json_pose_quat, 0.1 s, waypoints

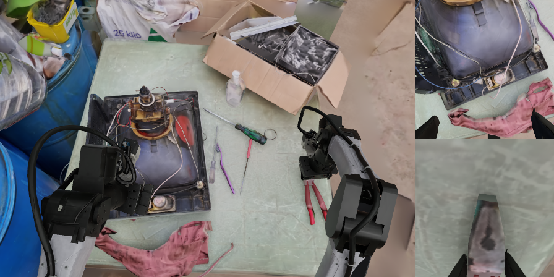R 397 -300 18, -2 0 -100, 15 -99 -1, 35. L 259 203 248, 46 -9 -88, -23 -97 -2, 91. Camera 33 20 931, 47 1 -88, 4 -100 1
{"right": {"position": [0.397, -0.300, 0.018], "rotation": [0.002, -0.997, -0.076, 0.012], "gripper": 0.035}, "left": {"position": [0.259, 0.203, 0.248], "rotation": [0.018, 0.963, -0.117, 0.242], "gripper": 0.091}}

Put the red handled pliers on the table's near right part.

{"right": {"rotation": [0.003, -0.997, -0.076, 0.011], "gripper": 0.000}, "left": {"position": [0.259, 0.203, 0.247], "rotation": [0.022, 0.964, -0.114, 0.237]}}
